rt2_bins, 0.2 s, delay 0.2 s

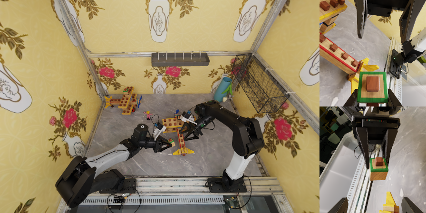R 215 -65 209, -44 81 -38, 84 21 -50, 63. L 181 19 177, 8 -94 -34, -76 -27 59, 31. Camera -141 58 882, 65 1 -76, 0 -100 -2

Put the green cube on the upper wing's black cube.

0 126 131 127 128 128 128 71 127 128 125 129 129 128 255
